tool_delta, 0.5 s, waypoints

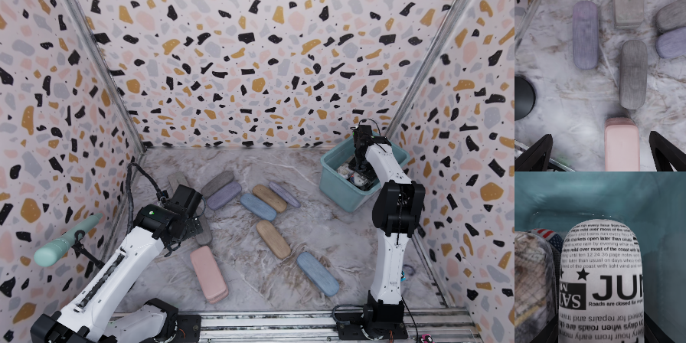R 448 769 641, 41 88 24, 63 -9 -77, 61. L -223 698 346, -23 89 39, 88 2 47, 93. Camera 878, 2 77 64, 100 -2 0

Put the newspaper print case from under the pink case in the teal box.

R497498520499500501459 L500500500500500500501
